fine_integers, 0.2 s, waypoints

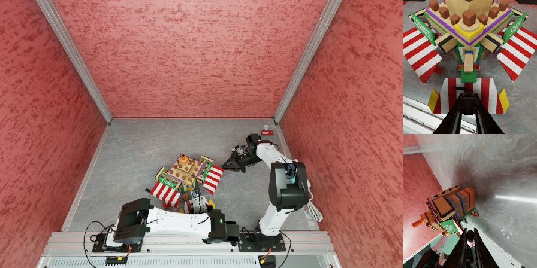R 310 -164 105, 0 79 -61, -31 -58 -75, 12. L 116 -29 111, 69 23 -69, 31 -95 -1, 20. Camera -122 -36 893, 63 -1 -77, -1 -100 1
31018,-16427,10549,-22045,3480,1764,1173,11645,-2851,11136,-27367,-4332,-11727,1956

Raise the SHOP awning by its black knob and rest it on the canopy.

31179,-16355,12054,-21885,3350,1386,0,11908,-2826,11028,-27438,-4349,-11511,460
